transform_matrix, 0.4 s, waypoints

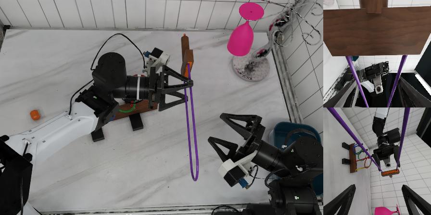R 209 -171 276, 55 83 -6, 31 -14 94, 91. L 302 -92 301, -6 -100 0, 1 0 100, 73. Camera 0 11 849, 42 -7 -90, -3 -100 6
right matrix: -0.774 0.314 0.549 0.209 0.536 -0.135 0.833 -0.171 0.336 0.940 -0.063 0.276; gripper: 0.091
left matrix: 0.998 0.008 -0.063 0.302 -0.063 -0.004 -0.998 -0.092 -0.008 1.000 -0.004 0.301; gripper: 0.073

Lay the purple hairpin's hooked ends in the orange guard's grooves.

right matrix: -0.861 -0.003 0.509 0.220 0.509 -0.006 0.861 -0.146 0.000 1.000 0.007 0.301; gripper: 0.092
left matrix: 0.998 0.010 -0.061 0.302 -0.061 0.001 -0.998 -0.092 -0.010 1.000 0.002 0.301; gripper: 0.061
